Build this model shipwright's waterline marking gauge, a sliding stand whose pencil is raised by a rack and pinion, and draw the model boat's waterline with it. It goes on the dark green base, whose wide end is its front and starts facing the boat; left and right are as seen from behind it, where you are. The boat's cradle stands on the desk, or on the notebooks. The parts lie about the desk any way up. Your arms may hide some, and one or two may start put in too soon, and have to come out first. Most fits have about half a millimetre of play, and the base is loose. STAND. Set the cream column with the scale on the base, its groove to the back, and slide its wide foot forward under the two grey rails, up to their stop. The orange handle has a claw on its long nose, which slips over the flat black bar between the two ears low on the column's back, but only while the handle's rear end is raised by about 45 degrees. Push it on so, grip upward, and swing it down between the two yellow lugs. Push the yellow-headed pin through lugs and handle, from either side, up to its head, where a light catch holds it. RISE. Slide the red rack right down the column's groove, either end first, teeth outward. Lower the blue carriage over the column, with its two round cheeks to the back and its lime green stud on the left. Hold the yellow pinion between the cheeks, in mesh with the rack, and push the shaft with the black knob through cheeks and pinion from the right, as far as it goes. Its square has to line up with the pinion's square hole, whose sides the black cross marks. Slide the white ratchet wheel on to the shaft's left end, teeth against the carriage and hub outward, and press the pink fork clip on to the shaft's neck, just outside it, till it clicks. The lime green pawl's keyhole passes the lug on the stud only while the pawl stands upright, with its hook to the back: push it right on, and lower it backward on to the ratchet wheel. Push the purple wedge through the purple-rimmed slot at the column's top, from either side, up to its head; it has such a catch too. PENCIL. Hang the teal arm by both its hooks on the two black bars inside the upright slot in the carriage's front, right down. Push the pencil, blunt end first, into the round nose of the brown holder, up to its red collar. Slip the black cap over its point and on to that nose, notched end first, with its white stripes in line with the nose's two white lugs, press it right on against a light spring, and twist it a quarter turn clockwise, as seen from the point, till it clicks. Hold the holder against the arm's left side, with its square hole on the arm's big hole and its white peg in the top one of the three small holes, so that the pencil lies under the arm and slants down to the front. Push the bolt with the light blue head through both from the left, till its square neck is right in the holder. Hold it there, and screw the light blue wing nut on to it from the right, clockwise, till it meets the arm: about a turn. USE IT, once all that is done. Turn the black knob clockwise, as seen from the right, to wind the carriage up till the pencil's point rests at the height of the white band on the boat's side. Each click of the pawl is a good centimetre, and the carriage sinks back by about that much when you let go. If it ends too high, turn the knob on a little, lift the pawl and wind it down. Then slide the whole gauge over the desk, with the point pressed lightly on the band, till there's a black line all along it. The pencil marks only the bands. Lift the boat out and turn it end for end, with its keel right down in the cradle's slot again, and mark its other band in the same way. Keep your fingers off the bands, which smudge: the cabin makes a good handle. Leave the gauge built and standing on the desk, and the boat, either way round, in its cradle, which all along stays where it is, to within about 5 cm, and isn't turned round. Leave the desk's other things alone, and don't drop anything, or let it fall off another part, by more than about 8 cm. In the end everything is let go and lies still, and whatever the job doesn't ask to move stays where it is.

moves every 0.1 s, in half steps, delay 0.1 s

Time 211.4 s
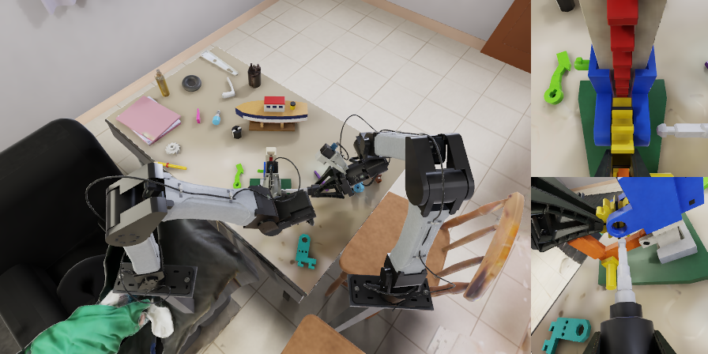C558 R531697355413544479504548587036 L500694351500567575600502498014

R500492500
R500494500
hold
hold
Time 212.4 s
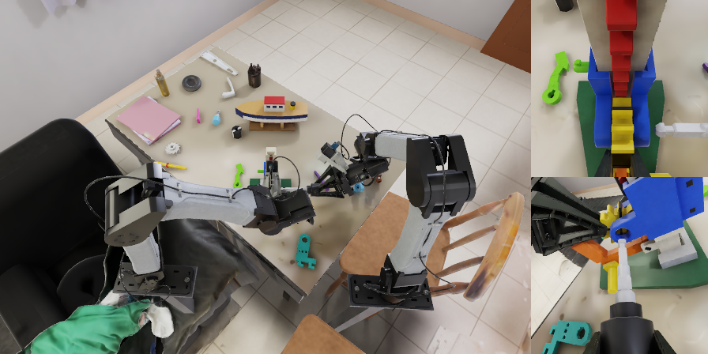C558 R530696355412543480503547588036 L500693352501567574600500498014

L494502501
L494502501
L494502501
L494502501
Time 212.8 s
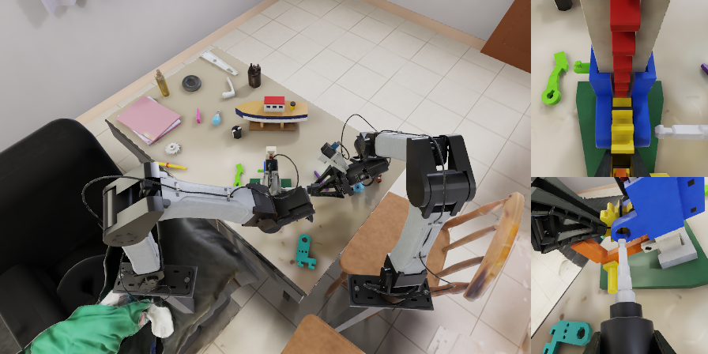C558 R530696355412543480503547588036 L500693352502568574600500498014

L494504499
L494504499
L496504499
L496504499
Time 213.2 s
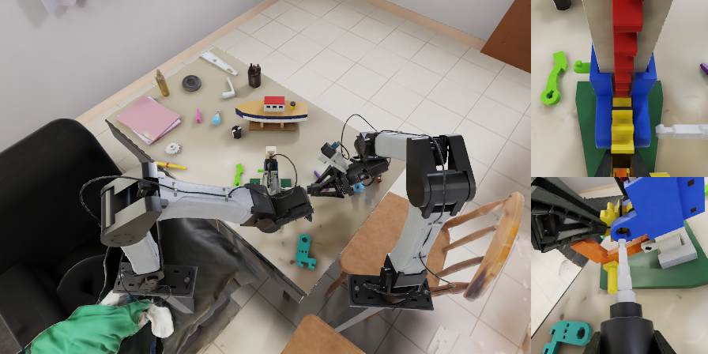C558 R530696355412543480503547588036 L500693352503568573600499497014

L496502501
hold
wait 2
R496500501
R490500501
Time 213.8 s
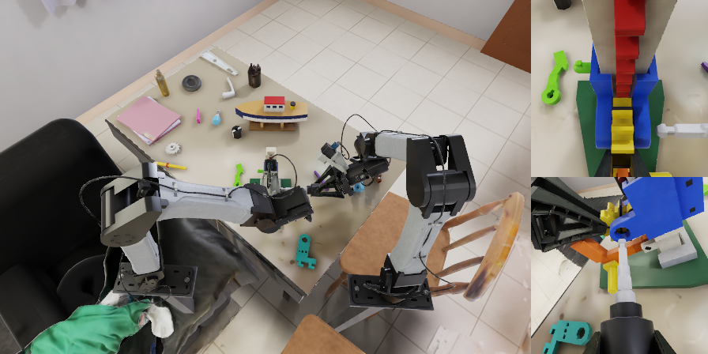C558 R530696355412543480503547588036 L500694352502568573600499497014

R484498500
R480498497
R484498496
R484498496
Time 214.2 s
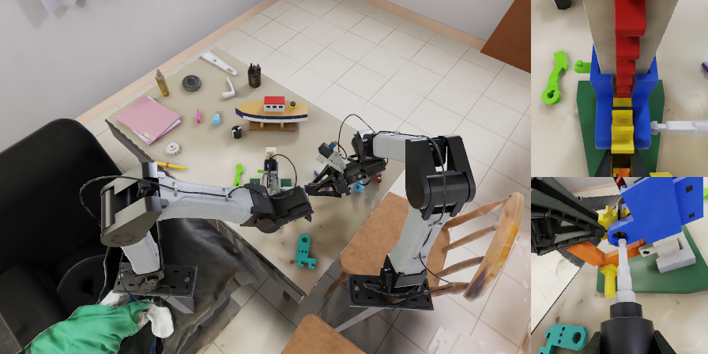C558 R528696356412544481503546589036 L499694352502568573600499497014

R482496498498498502490
R486496498
R490496499
R494496501
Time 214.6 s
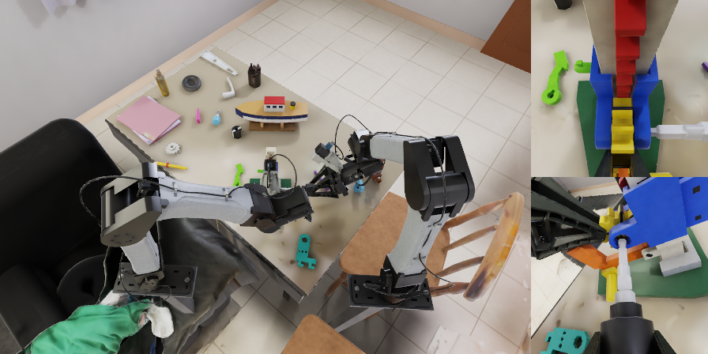C558 R527696355413544480503547588036 L499694352502568573600499497014

R494496501
R496496501
R496496501
R496496501
R496496501
R495496503
R497496504
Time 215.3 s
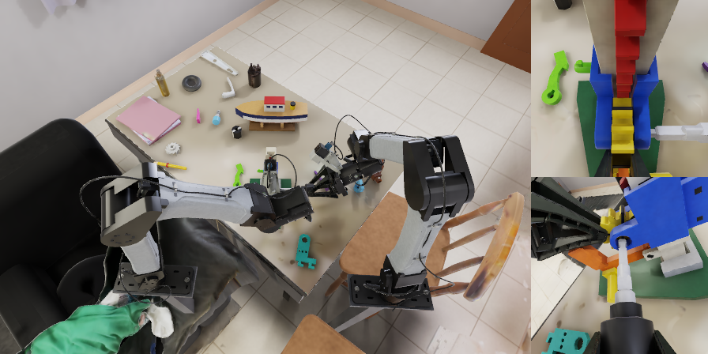C558 R526696355412544479503547588036 L499694352502568573600499497014

R499498504
R499498504
R499498504
hold
hold
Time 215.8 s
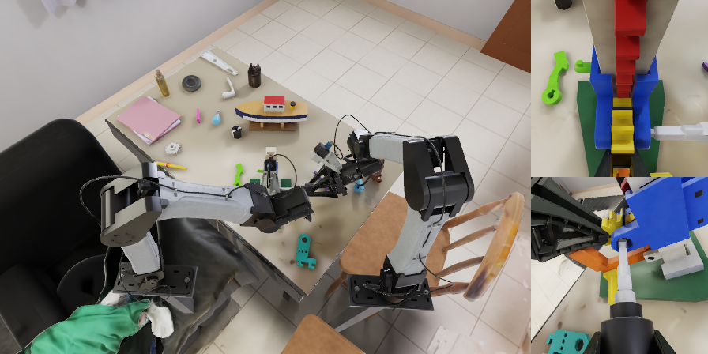C558 R526696355412543480502547588036 L499694352502568573600499497014

hold
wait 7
R492500499
R482498500500502502490
R474496498
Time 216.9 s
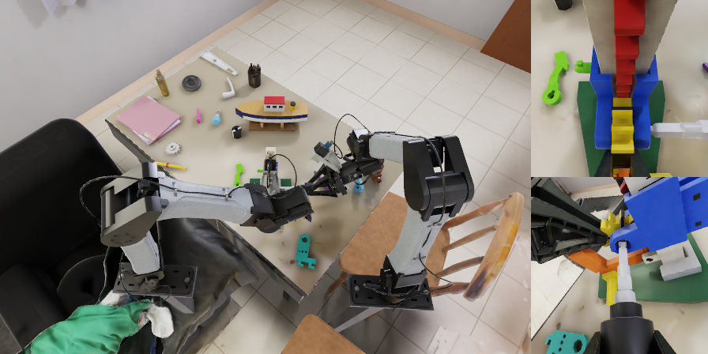C558 R525696356412543481502544590036 L499693352502568574600500498014

R473496490494502501490
R475498489494504499490
R477498489494504499490
R479496489492504499490
